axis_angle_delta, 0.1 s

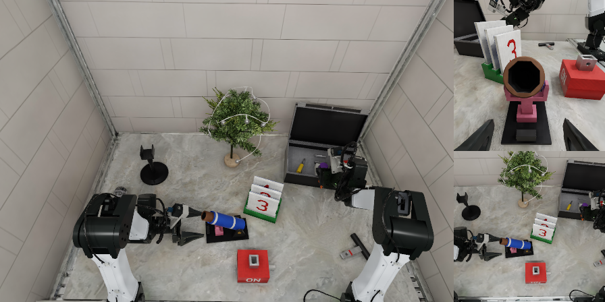R 490 -336 85, 84 16 -52, -18 98 1, 58. L 260 136 77, 10 -99 -13, -99 -11 0, 75. Camera -129 54 922, 65 -1 -76, 0 -100 1

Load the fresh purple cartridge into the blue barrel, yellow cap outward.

right position: 1.2 0.3 0.4; rotation: -0.05 -1.00 -0.03 1.5; gripper: 5.8
left position: 0.0 0.0 0.0; rotation: -0.59 0.54 -0.61 0.1; gripper: 7.6
